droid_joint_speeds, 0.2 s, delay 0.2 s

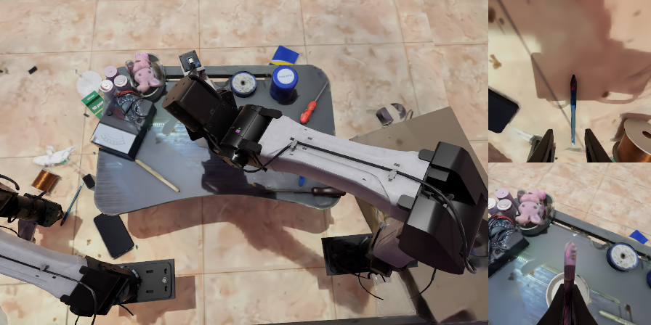R joints 55 106 79 -23 26 26, 348 67 409, 69 21 -69, 29 -96 1, 8. L joints 55 144 66 -13 0 -101, 202 550 74, -1 -1 -100, 44 90 -1, 32. Camera 64 30 966, 25 -6 -97, -12 -99 3

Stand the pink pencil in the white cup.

[-0.04, 0.24, 0.03, 0.21, -0.01, -0.01, 1.00, 0.00, 0.00, 0.00, 0.00, 0.00, 0.00, 0.66]
